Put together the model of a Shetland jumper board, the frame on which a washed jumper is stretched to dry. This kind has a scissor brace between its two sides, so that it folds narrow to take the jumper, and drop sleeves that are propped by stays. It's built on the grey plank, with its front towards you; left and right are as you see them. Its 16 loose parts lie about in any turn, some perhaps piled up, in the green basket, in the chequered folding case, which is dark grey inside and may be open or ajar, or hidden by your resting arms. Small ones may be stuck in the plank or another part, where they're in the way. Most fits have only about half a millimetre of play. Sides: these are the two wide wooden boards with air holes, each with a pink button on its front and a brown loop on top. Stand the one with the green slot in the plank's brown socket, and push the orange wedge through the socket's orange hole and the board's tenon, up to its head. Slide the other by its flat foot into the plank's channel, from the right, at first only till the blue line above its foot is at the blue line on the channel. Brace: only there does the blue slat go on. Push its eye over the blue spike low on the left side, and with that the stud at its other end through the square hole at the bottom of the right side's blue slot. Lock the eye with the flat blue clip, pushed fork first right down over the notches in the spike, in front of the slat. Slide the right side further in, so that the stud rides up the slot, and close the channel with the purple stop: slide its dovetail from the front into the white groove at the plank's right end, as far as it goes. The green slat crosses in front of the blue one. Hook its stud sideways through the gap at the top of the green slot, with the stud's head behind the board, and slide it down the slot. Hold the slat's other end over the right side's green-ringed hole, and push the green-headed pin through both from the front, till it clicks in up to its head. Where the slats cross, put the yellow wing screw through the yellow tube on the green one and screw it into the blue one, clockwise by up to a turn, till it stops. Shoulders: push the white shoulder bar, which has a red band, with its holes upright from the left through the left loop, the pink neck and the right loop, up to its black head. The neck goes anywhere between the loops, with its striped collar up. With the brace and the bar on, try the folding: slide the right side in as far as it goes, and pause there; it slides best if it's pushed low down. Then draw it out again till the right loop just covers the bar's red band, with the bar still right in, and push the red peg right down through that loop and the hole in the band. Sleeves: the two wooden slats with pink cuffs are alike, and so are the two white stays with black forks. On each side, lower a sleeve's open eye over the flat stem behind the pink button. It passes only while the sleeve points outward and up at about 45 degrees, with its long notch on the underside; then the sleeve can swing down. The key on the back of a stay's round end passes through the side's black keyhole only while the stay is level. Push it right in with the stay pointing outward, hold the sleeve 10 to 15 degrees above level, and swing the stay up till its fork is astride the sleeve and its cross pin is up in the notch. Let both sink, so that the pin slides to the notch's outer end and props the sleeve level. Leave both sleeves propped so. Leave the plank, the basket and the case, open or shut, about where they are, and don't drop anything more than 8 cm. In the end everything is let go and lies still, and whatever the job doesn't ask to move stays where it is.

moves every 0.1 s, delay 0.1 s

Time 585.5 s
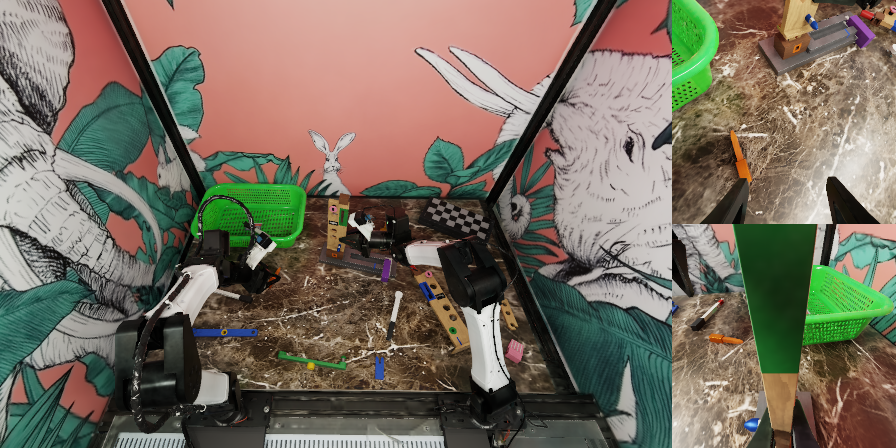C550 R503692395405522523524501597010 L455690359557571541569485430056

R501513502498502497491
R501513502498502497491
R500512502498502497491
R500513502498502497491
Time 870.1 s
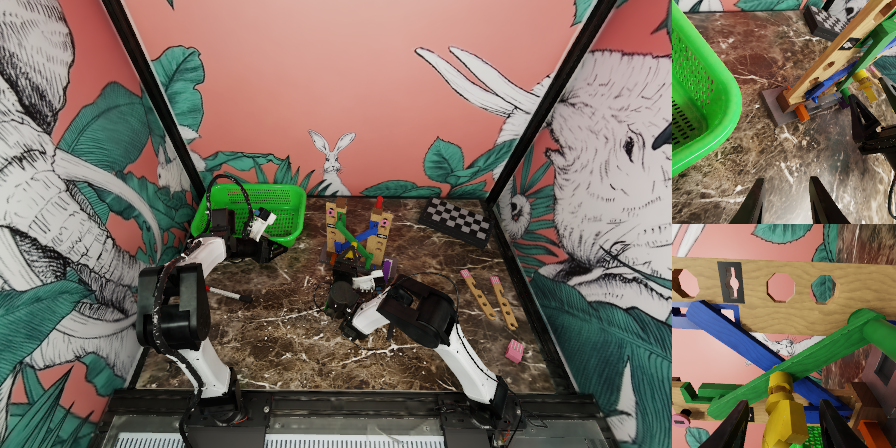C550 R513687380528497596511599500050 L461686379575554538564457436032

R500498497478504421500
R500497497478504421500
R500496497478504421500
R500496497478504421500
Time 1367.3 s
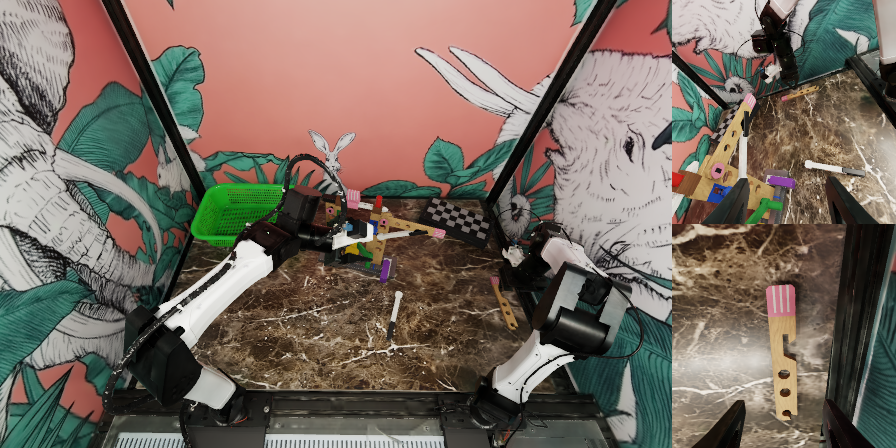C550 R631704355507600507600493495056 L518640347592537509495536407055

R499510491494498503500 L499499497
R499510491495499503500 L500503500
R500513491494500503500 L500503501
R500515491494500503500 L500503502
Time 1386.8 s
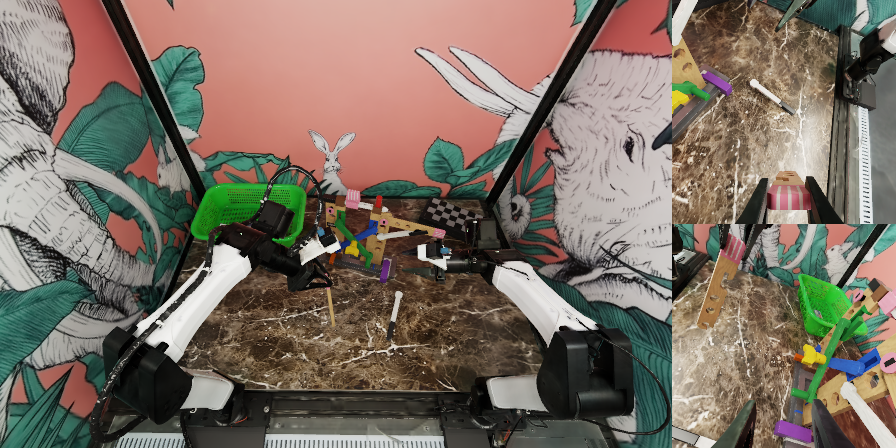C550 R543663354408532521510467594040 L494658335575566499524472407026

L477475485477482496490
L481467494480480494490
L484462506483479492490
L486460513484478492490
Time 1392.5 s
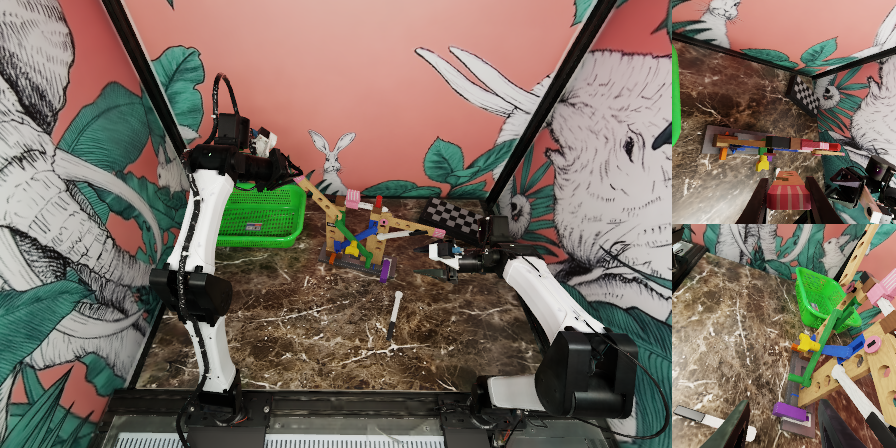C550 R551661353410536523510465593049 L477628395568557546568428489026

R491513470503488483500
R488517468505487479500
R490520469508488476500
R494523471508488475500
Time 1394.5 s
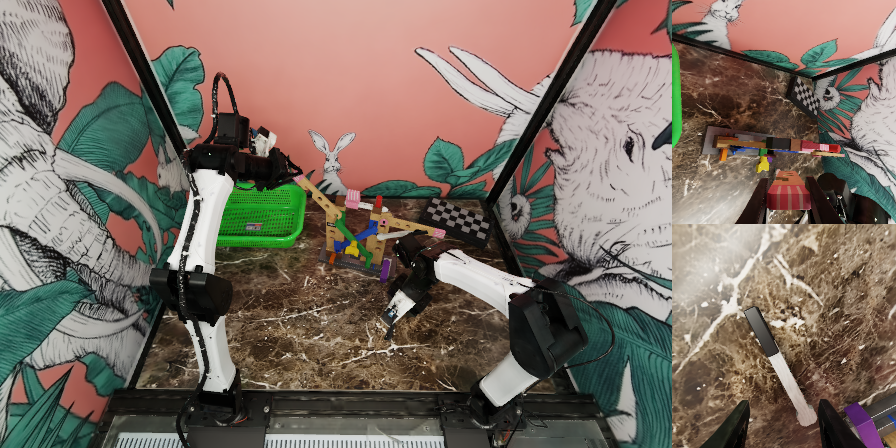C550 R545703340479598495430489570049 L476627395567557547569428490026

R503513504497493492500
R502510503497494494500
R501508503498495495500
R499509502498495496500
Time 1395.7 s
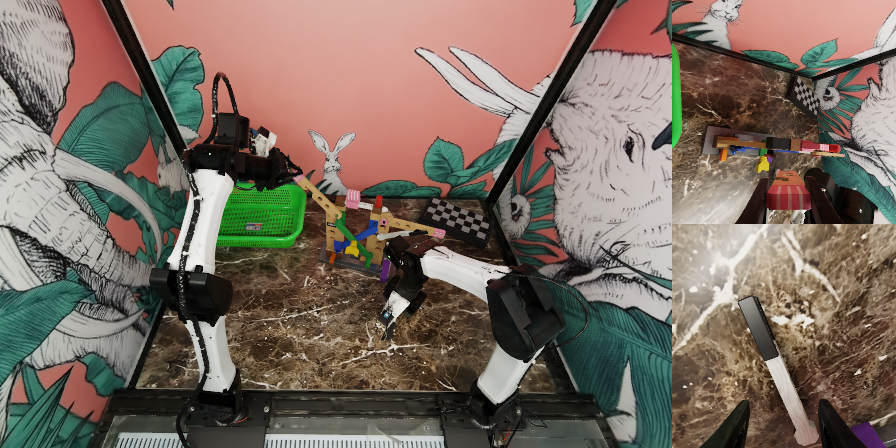C550 R545709343487599492425496566049 L476627395567557547569428490026

R501503500499497498500
R501501499
R502500498
R501500498
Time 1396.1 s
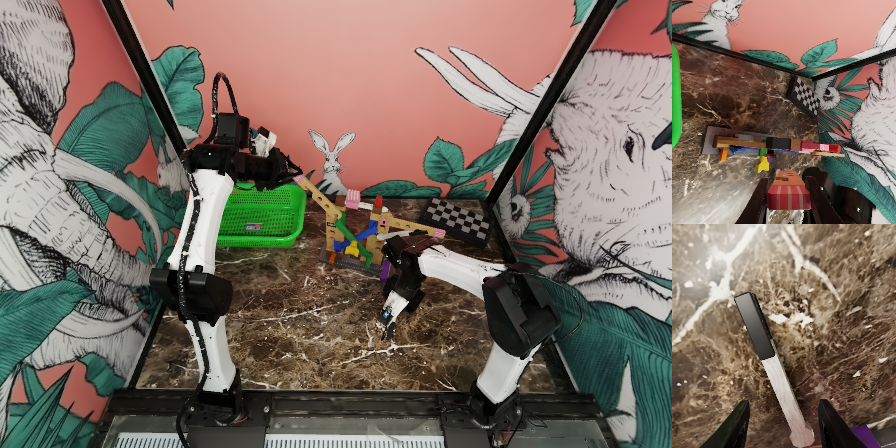C550 R545709343489599491423497564049 L476627395567557547569428490026

R501500498
hold
hold
hold
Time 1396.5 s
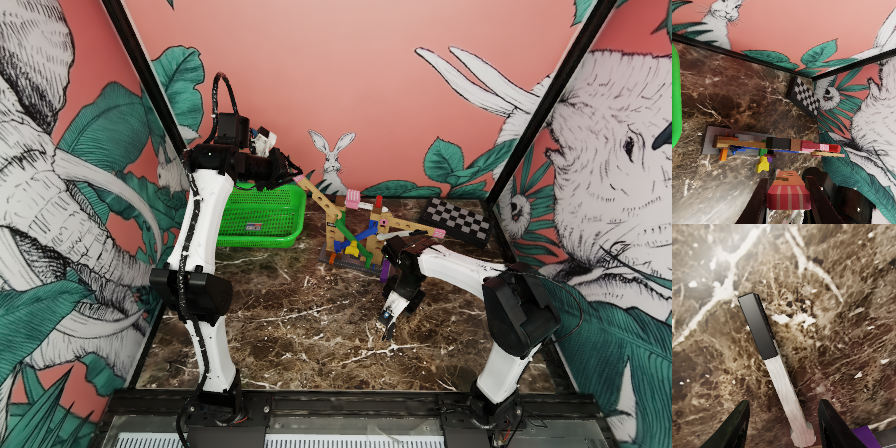C550 R545709343489599490423498564049 L476627395567557547569428490026

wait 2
R499509499498501500500
R498516497497501500500
R498520497496501500500
R497519497
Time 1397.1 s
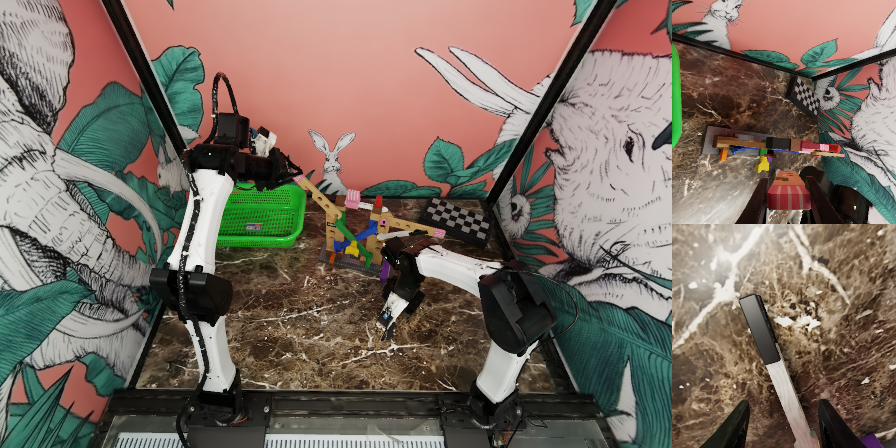C550 R545713342491599488423501564049 L476627395567557547569428490026

R497516497
R497514496
R497513496
R498512496
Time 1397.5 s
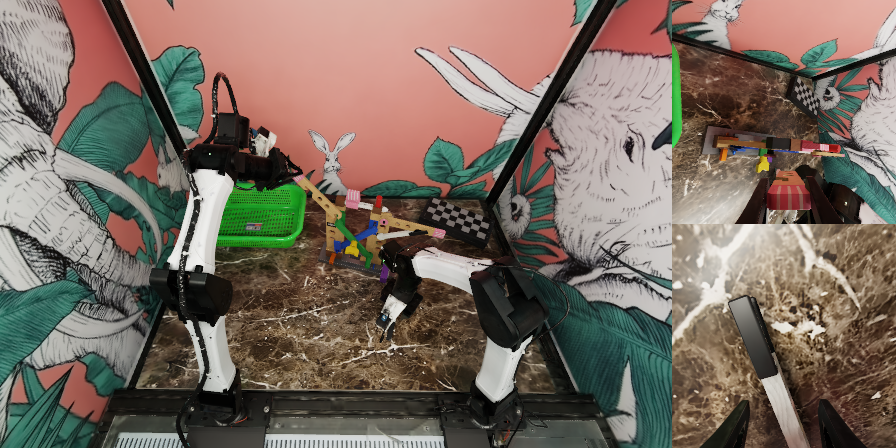C550 R545716342491599487423501564049 L476627395567557547569428490026

R498513495
R498513495
R498512495
R498509496
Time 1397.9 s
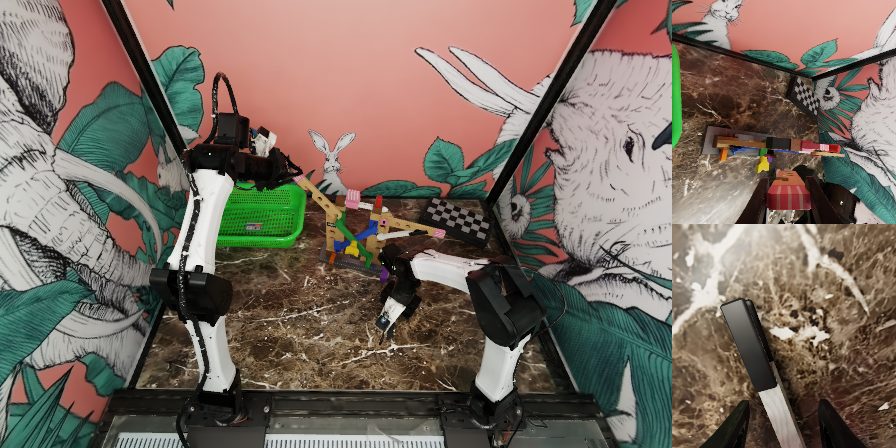C550 R544718342491599488423501563049 L476627395567557547569428490026

R498506496499502502500
R498504496499502502500
R499504495498502502500
R499504495498502501500
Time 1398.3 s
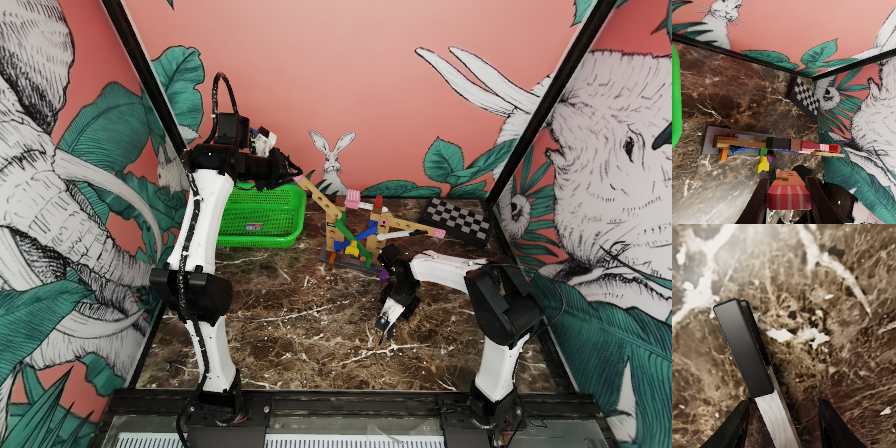C550 R544719342491599488423500564049 L476627395567557547569428490026

R499503496
R499502498
R499502498
R499502498
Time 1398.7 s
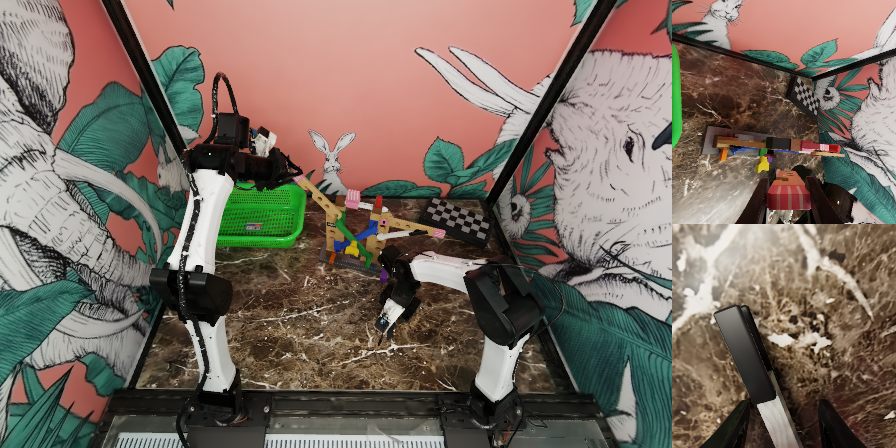C550 R544720342490599487424501565049 L476627395567557547569428490026

R500502498
R500502498
R500502498
R500502498
R500502498
R500502498
R500502498
R500502498500500500460
R500502498500500500460
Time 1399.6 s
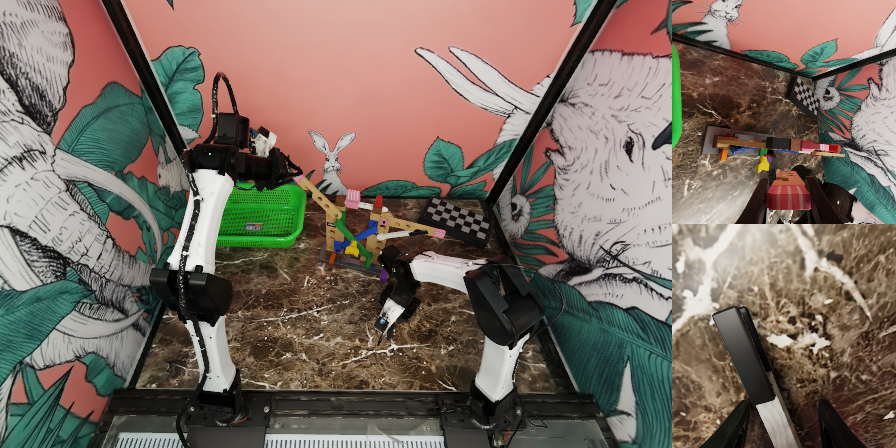C550 R544720342489599487424500565040 L476627395567557547569428490026

R503501497499500499470
R504501497499500498486
R504501497499500498486
R504501497499500498486
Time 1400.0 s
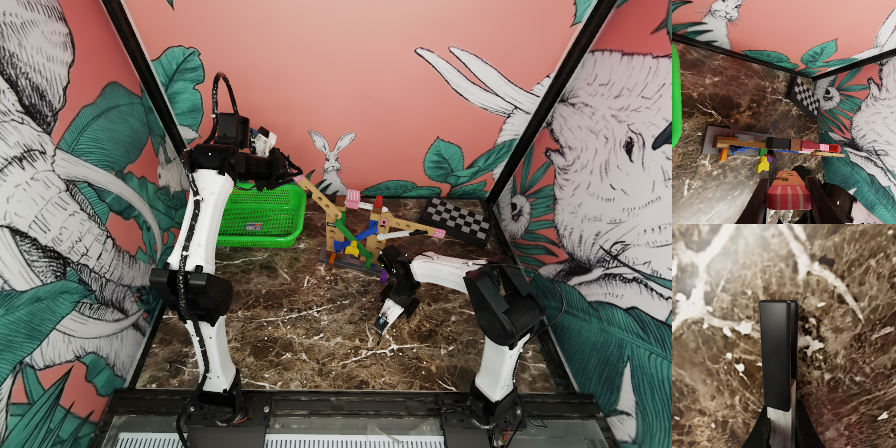C550 R543720342488598488424499565014 L476627395567557547569428490026

R504501498
R504501497
R504501497
R504501497
R504501498
R504501498
R504501497
R504501497
R504501497
R504501497
R504501498
R504501497
R504501497
R504501497499500498514
R504501497499500498511
R504501497499500498509
R505502496
R505502496
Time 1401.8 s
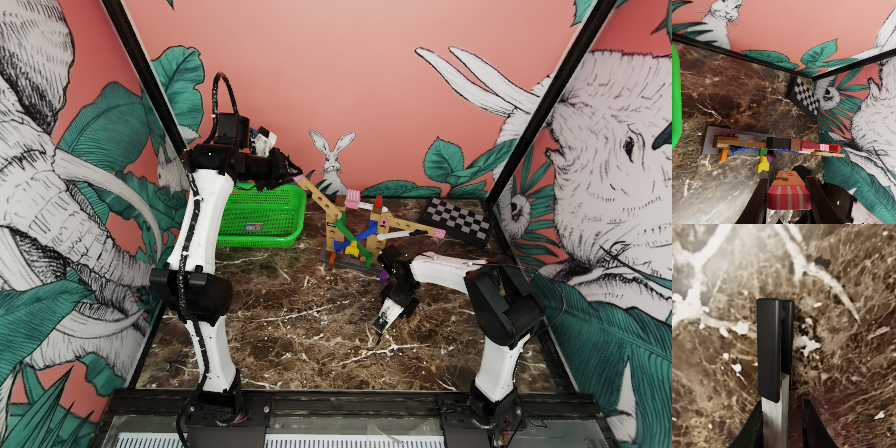C550 R543720342487598488424498565025 L476627395567557547569428490026

R505502496
R505501496
R505501497
R505501497
R505501497
R505501497
R505502496
R505501496
R505501497
R505501497
R505502496
R505501497
R505501497
R505501497
R505501497499500498475
R505501497499499498475
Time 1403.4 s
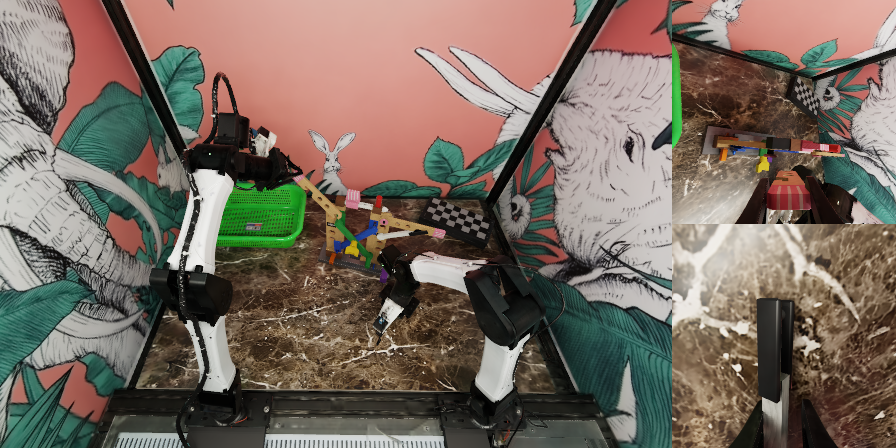C550 R543720342487598488424498565020 L476627395567557547569428490026

R503501499499500499486
R503501499499500499486
R503501499500500499486
R503501499
R503501499
R503501499
R503501499
R503501499
R503501499
R503501499
R503501499
R503501499
R503501499
R503501499
R503501499
R503501499
R501490500 L492506492497500500490
R499479500500500500490 L483512483495500500490
R499465502502502500490 L476514474495501501490
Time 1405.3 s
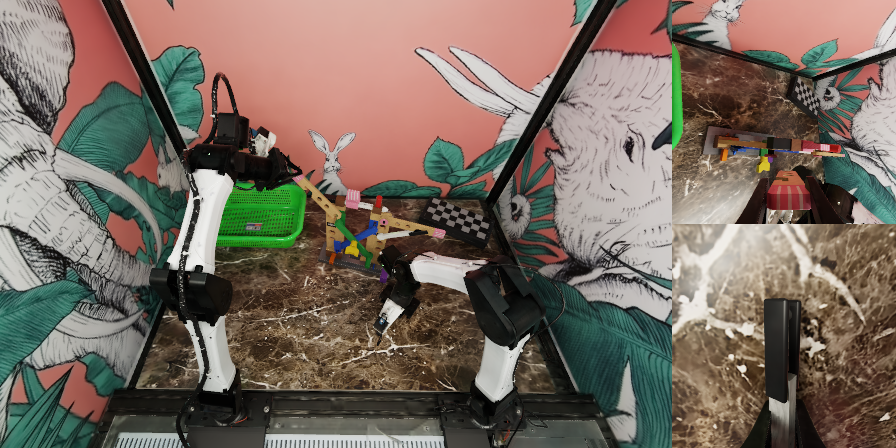C550 R544720341489598486424501565015 L474630395567559546569428492026

R498450506505505501490 L475507466499502501490
R495446513508505502490 L482493466504503500490
R497440516513510503490 L489483471510504501490
R500440514516515502490 L493478479514504501490
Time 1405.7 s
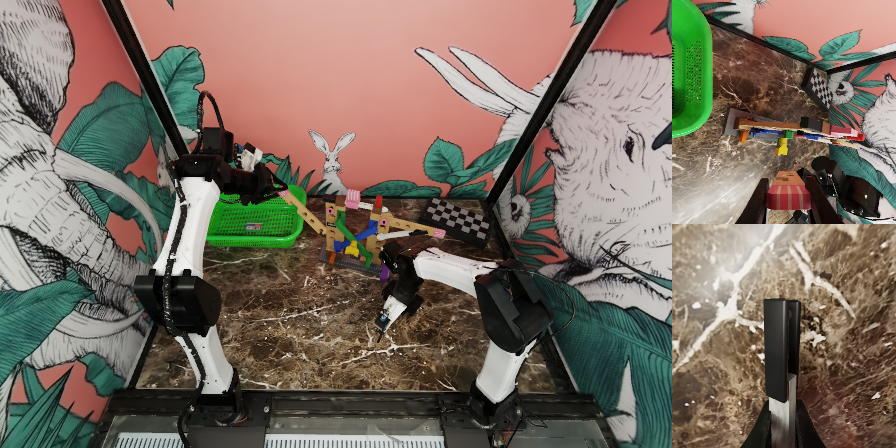C550 R544710340489599487427501568015 L466634388565562544571430495026

R502451511514514501490 L496482487512503501490
R502452512516516502490 L501476498513502501490
R502455513518519502490 L505469508514502501490
R503453514521522504490 L512464517513501499490
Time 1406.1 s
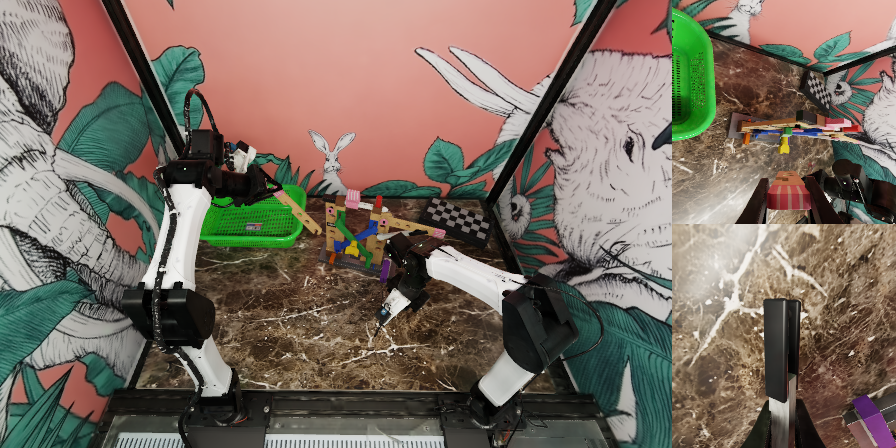C550 R545701341489599497436496577015 L464631386564559549572431489026

R503451512523523505490 L516462526512500498490
R505451510523524506490 L519477529506499497490
R504450509523524506490 L519492529500498497490
R504446507524523507490 L515503524498497497490
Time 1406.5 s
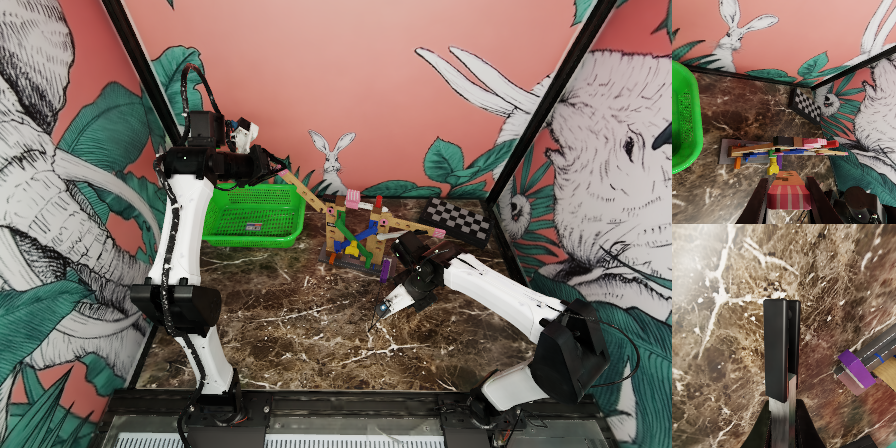C550 R547690341489598515452481586015 L468620393566551555571433479026

R505442505525523508490 L512507520498497498490
R505454505520518507490 L508506511498497498490
R505452506520517508490 L505502508
R505449506521517508490 L503499505
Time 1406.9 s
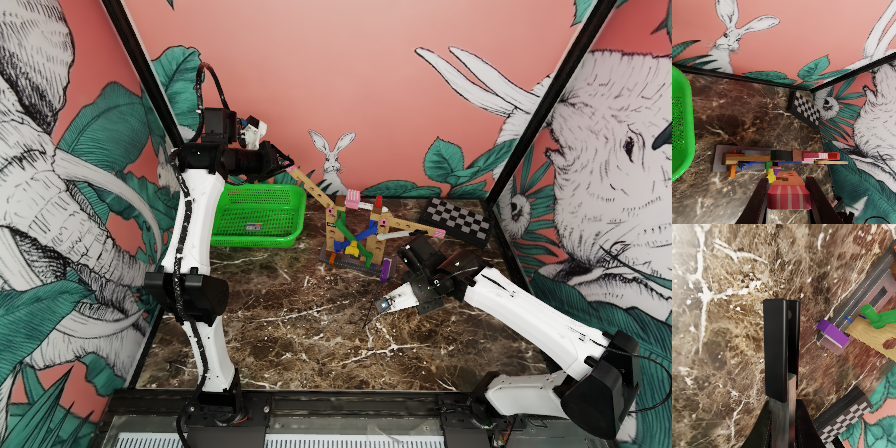C550 R549678339490594533468466588015 L471622398566552555570431481026

R502450507520514508490 L502499504
R499440511522515510490 L502500503
R496434517524516511490 L502500503
R494437518523515511490 L502501502
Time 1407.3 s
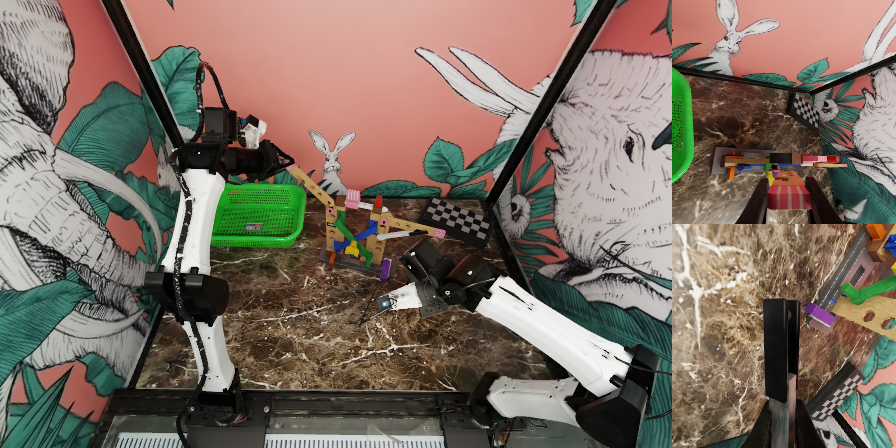C550 R549670338494589544478455587015 L471622399566551556570431482026

R489440525522514511490 L502501501
R486444531521514510490 L501502500
R479445538521514509490
R483455531518511508490
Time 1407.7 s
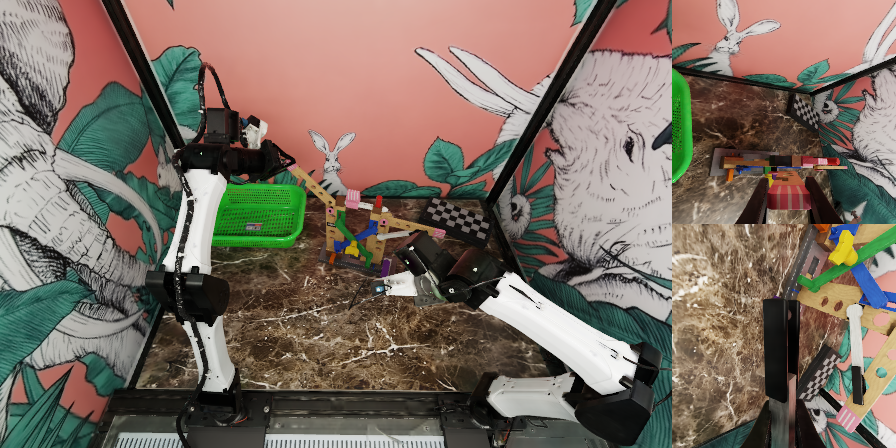C550 R546659343496582557488443581015 L472622400565551556570430482026

R481460533517511509490 L500498498
R479461536517511509490 L500497498
R471458543518511510490 L500497498
R474462537517509510490 L500497498
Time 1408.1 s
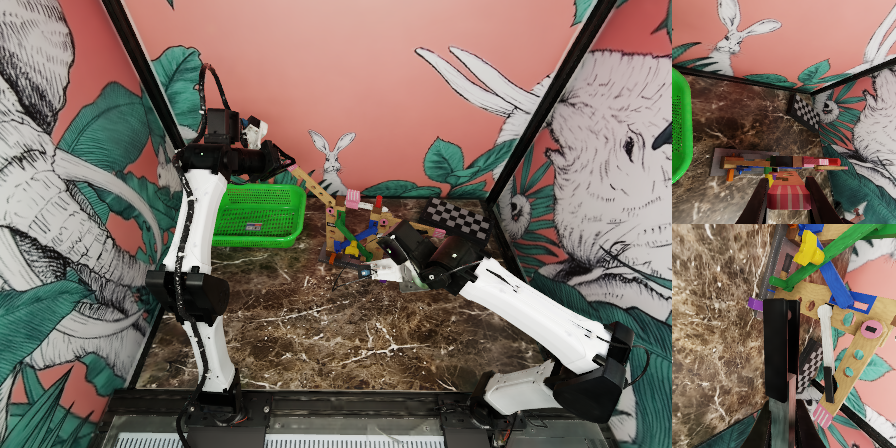C550 R540655350502578562493438578015 L472623400565551556570430483026

R475464537517509510490 L500497498
R474465538518509510490 L500497498
R470464542518509511490 L500497498
R469467543519510511490 L500497498
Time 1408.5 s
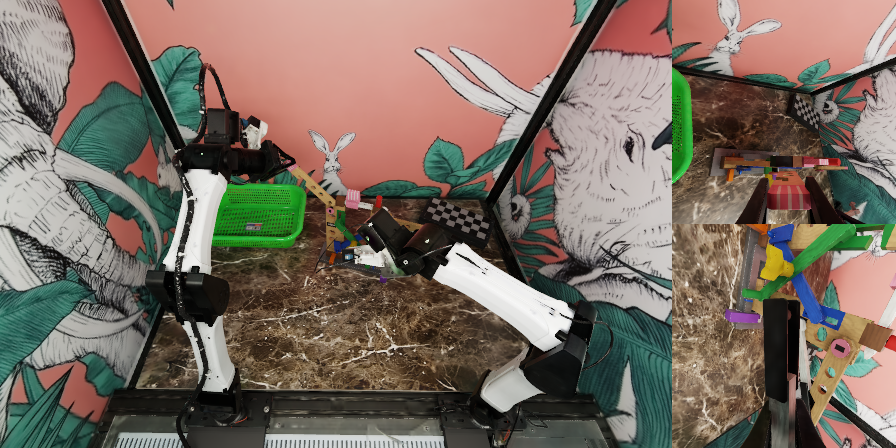C550 R533654359506574567498433574015 L472623400565551556570430483026

R472467541518510511490 L500497498
R476465536518510511490 L500497498
R479463532518509512490 L500497498
R483463527518509512490 L500498498
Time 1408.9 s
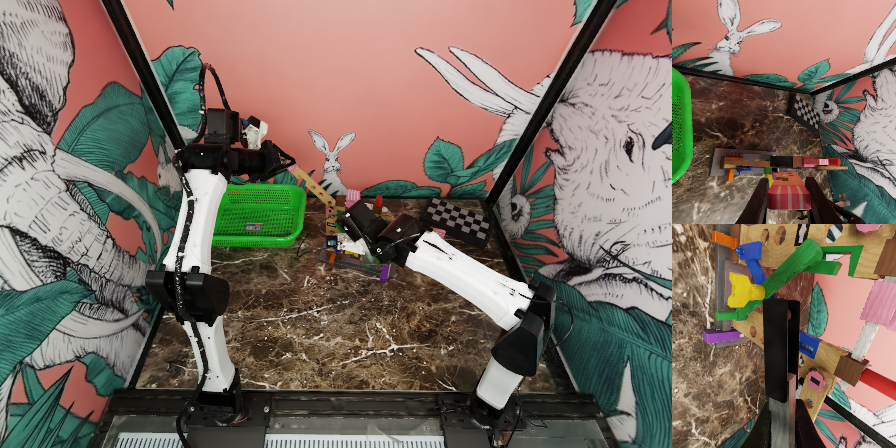C550 R526655369510570571503428570015 L472623400565551556570430483026

R485463524517508512490 L500498498
R488464520516507512490 L500498498
R489462517515507512490 L500498499
R490461516515507512490
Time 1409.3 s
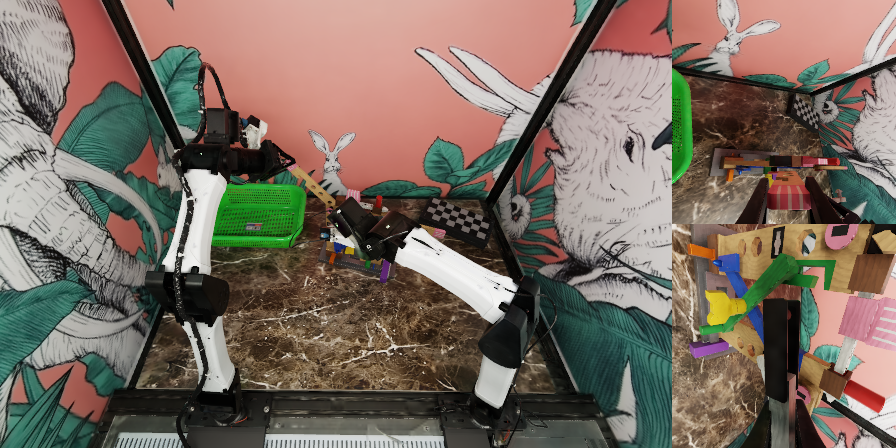C550 R522654373512565575508424565015 L472622400565551556570430482026

R490460516516507512490
R492463513514506511490
R494463512514506511490
R494460512514506512490
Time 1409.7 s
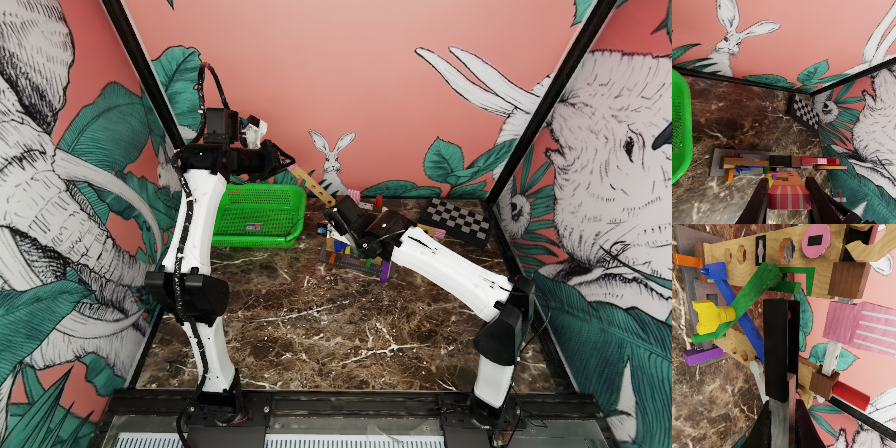C550 R521652375512563577512422562015 L472622400565551556570430482026

R495461511514506512490
R495464510513505511490
R496467509512504510490
R496468509511504510490
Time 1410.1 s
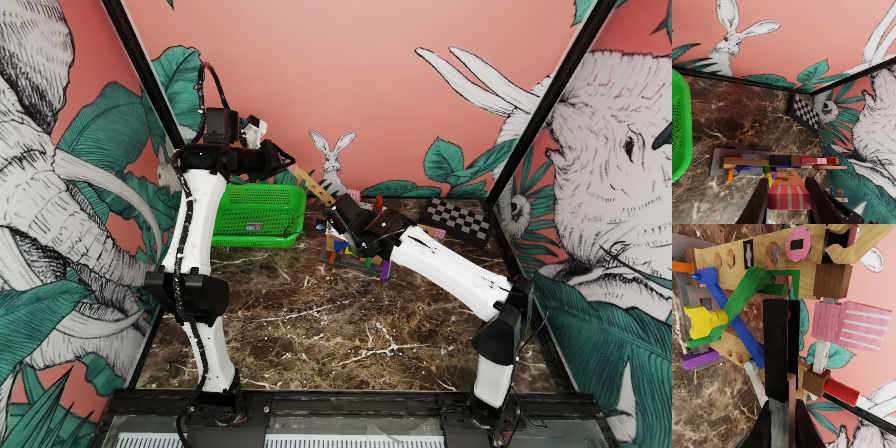C550 R520650375513561578515421559015 L472622399565551556570430482026

R496468509511503509490
R496468509511503509490 L500502501
R496471508510503508490
R497479505507502506490
